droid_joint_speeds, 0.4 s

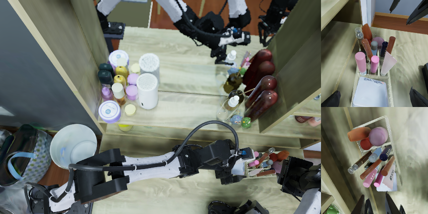R joints -46 54 51 -73 -15 58, 150 -400 164, 35 0 -94, -92 19 -35, 26. L joints -71 130 90 9 12 2, 173 -290 106, 10 -87 -49, -99 -14 6, 91. Camera 16 -23 896, 40 2 -92, 8 -100 1

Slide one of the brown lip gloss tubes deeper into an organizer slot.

[0.01, -0.06, 0.00, 0.02, 0.02, 0.01, 0.73, 0.00, 0.00, 0.00, 0.00, 0.00, 0.00, 0.00]
